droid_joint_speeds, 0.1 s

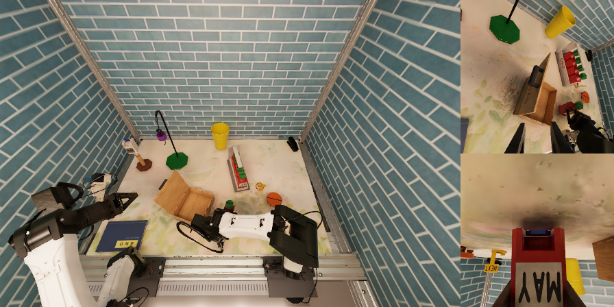R joints 72 101 59 -47 43 -94, 204 -59 64, 65 -20 -73, 27 96 -2, 46. L joints 36 45 61 -78 49 9, 186 284 270, 70 -42 -57, -1 -81 58, 26. Camera -58 -60 801, 64 -1 -77, -1 -100 1

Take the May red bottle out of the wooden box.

[0.05, 0.02, -0.01, -0.02, 0.00, 0.07, 0.54, 0.00, 0.00, 0.00, 0.00, 0.00, 0.00, 0.73]
